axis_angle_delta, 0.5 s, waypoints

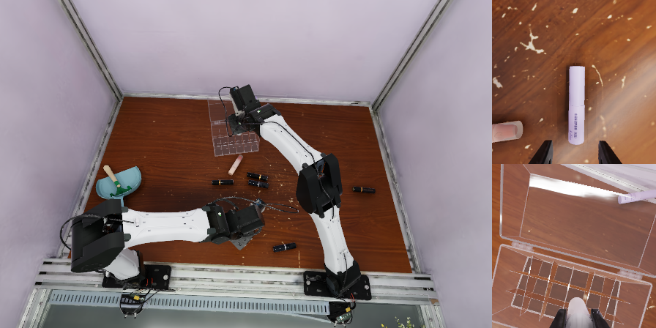R 511 20 141, 57 28 -77, 44 -90 0, 19. L 145 -11 56, 28 -25 -93, -68 -73 -2, 37. Camera -107 -17 898, 51 0 -86, 4 -100 2

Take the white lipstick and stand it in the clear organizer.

right position: 0.2 0.1 -1.7; rotation: 0.87 0.10 0.49 0.8; gripper: 1.5
left position: 0.3 -0.6 -1.4; rotation: -0.90 -0.30 -0.33 0.8; gripper: 3.8
